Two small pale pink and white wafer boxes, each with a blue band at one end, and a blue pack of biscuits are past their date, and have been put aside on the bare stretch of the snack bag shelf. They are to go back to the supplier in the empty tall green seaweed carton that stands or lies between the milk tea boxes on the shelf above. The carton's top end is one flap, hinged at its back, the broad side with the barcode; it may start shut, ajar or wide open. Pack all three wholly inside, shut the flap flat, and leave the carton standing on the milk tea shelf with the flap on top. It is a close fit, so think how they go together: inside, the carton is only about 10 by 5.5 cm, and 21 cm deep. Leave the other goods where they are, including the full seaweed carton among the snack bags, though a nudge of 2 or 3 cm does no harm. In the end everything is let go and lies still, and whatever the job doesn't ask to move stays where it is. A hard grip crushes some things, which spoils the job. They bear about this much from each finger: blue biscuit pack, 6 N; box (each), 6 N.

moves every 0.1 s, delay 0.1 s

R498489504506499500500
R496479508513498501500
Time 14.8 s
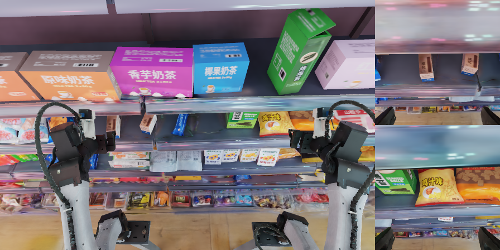C555 R596656353499552585600502499094 L421657354500557582600500500093

R492463514522497501500
R489450518529496502500
R487438521535495502500
R487431523538494503500
R486428523540494503500
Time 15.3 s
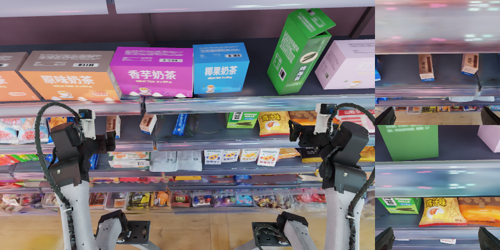C555 R593644359496527596600503504094 L421657354500557582600500500093

R486425522541494503500
R485423520542494503500
R487421518542494503500
R489428515539495503500
R491434511536496503500
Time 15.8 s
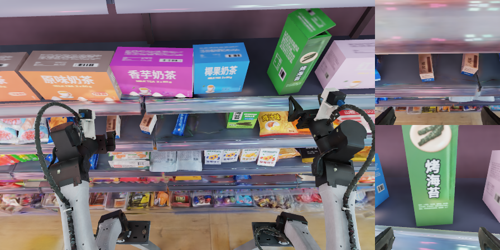C555 R587620370486481597599502514094 L421657354500557582600500500093

R493446504529498502500
R495454498524499502500
R498465493517500502500
R500476493512500502500
R501484495507501502500
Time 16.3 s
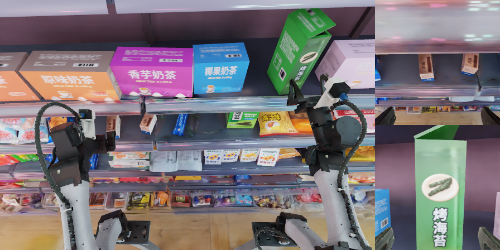C555 R586609371484461591599499516094 L421657354500557582600500500093

R501489496505501502500
R501492498503501502500
R501493498503500502500
R500495499
R500496499
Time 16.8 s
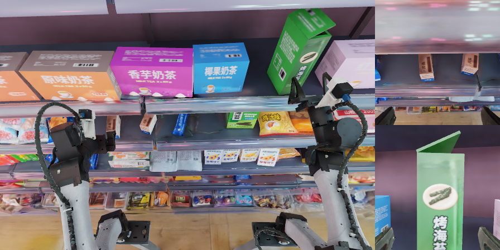C555 R586608370485458590599499516094 L421657354500557582600500500093

R500498499
hold
hold
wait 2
R500502509
R500503518
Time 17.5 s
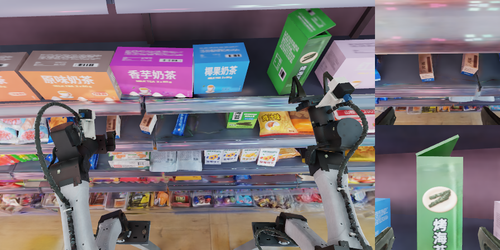C555 R586607371485457589599500516094 L421657354500557582600500500093

R499504530
R498502536
R496495537
R495491536504501499500
R496488527504502498500
